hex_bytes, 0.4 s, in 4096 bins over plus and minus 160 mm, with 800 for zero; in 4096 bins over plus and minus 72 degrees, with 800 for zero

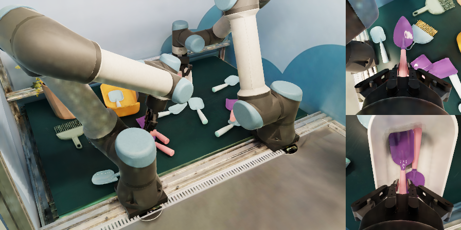R 34 789 1384, 0 100 1, -100 0 1, 26. L -100 738 897, -32 93 -17, -16 13 98, 22. Camera 830, 0 59 80, 100 0 0

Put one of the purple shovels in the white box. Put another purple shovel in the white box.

80978858A80180683A74D695D5F6B76B982EA6AFF6
